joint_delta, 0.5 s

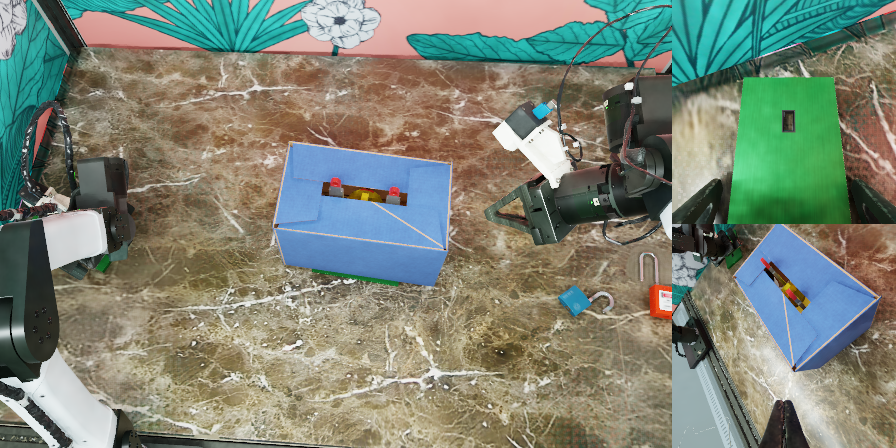R joints 7 89 85 -70 -43 -25, 306 -155 250, 12 70 -70, 64 -59 -48, 0. L joints 10 108 49 -5 -35 -49, 350 465 14, 25 63 -74, 92 -38 -1, 96. Camera -3 3 873, 41 5 -91, 6 -100 -2

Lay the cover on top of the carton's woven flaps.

R499498494501484497500 L501500502501507501501
